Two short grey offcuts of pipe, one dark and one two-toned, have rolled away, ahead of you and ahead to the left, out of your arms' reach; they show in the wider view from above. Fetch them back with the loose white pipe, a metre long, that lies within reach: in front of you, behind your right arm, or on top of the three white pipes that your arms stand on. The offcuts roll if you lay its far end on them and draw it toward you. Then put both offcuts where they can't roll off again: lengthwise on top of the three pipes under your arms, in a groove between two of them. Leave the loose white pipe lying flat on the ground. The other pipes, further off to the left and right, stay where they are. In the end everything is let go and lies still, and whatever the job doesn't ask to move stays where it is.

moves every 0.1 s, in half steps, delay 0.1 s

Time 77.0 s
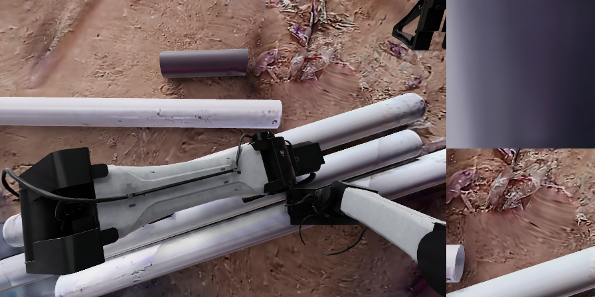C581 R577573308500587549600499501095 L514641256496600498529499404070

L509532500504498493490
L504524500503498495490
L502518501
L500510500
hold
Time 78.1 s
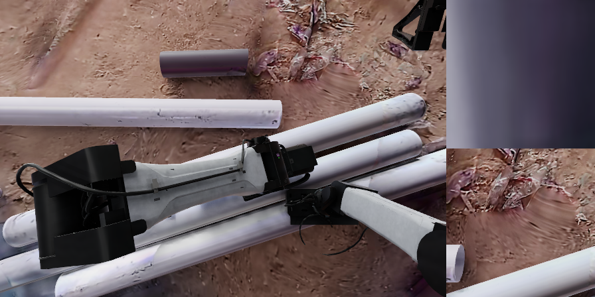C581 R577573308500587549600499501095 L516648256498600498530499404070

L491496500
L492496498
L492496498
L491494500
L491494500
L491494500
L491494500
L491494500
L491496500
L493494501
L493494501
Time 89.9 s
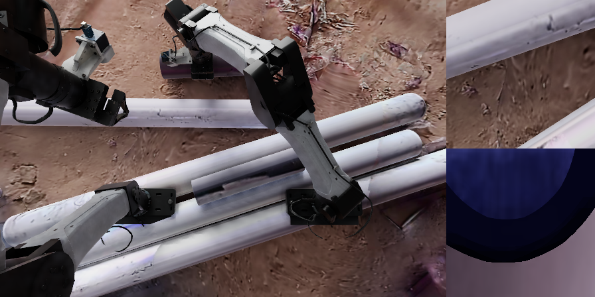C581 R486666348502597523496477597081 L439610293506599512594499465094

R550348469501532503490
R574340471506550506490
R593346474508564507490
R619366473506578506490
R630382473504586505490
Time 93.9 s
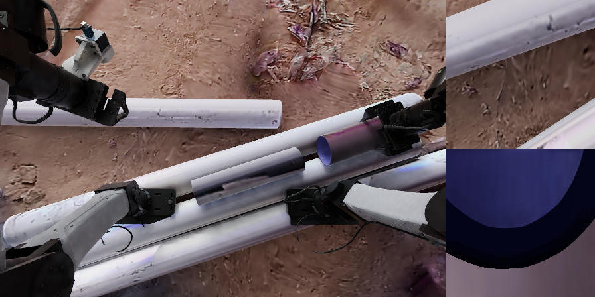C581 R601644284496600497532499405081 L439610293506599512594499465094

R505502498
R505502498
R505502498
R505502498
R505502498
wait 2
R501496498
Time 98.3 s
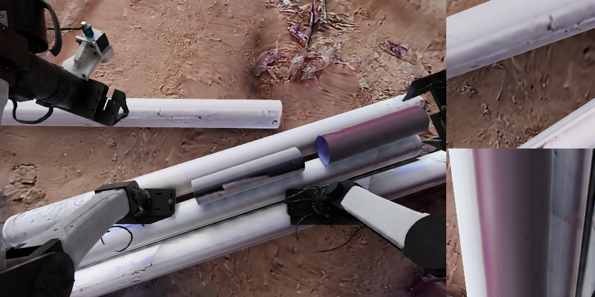C581 R602610284507600502529500404093 L439610293506599512594499465094

R498496503
R499496506
R501496507
R501496507
R501496507
R501496507
R501496507
R501496507
R501496507
R500498504
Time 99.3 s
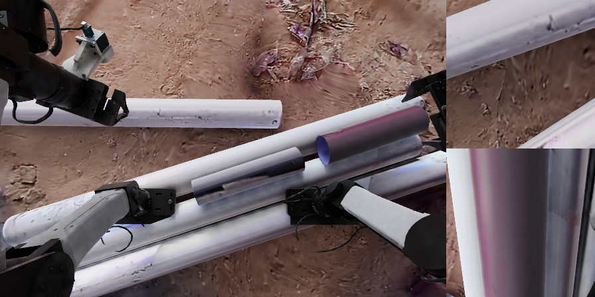C581 R602610284507600502529500404093 L439610293506599512594499465094

hold
hold
hold
hold
hold
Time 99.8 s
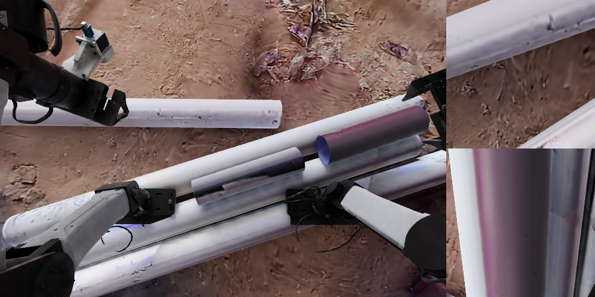C581 R602609284508600502530500405093 L439610293506599512594499465094

hold
hold
hold
hold
hold
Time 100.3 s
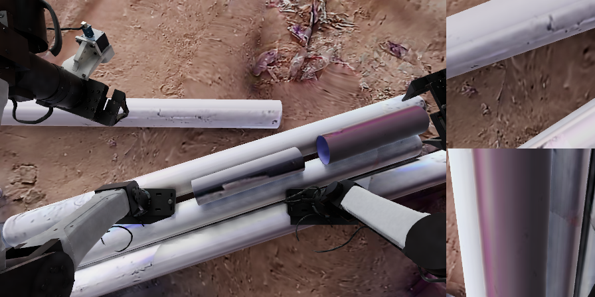C581 R602609284507600502530500405093 L439610293506599512594499465094

hold
hold
hold
hold
hold
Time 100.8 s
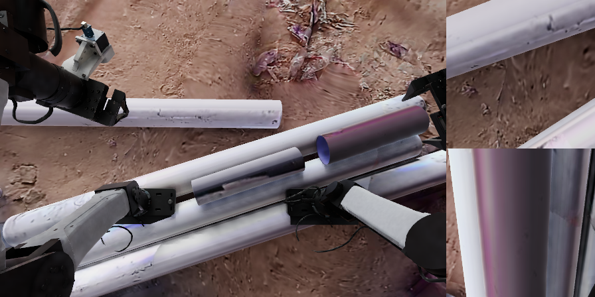C581 R602609284507600502530500405093 L439610293506599512594499465094

done
